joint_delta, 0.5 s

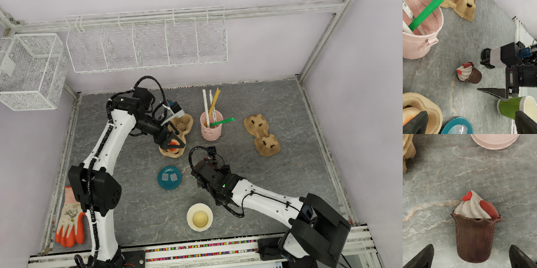R joints 50 95 54 -21 22 40, 290 -61 63, 55 8 -83, 8 -100 -5, 80. L joints -16 129 123 -82 52 44, 387 49 183, -21 -76 -62, -80 -23 55, 91. Camera 54 -17 895, 43 -2 -90, -9 -100 -2

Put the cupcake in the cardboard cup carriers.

R489555478575509494499 L495512499499511501499
